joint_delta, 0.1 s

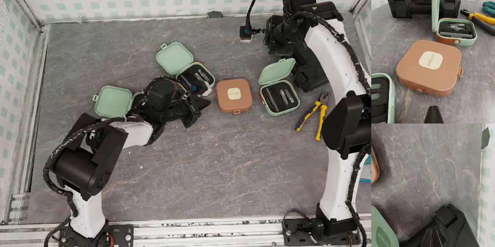R joints 10 126 123 -60 -8 -77, 517 -194 147, 40 20 -90, 92 -8 39, 0. L joints -30 114 52 32 33 17, 371 -13 57, 37 -83 -42, -91 -41 1, 0. Camera -20 47 880, 37 1 -93, -3 -100 -2

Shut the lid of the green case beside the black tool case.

R525544518451564430500
